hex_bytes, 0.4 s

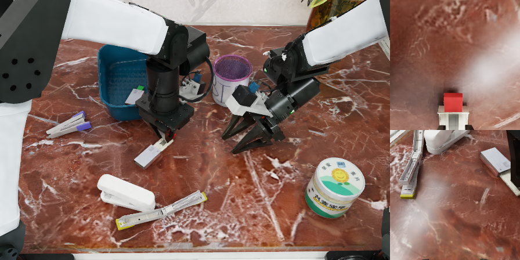R 86 522 415, -76 53 -37, -43 1 90, 38. L -51 544 447, -2 100 -2, 78 0 -63, 15. Camera 571, 2 76 65, 100 -2 0

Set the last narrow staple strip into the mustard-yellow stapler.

80080080080080080097780980182A800800800D9A
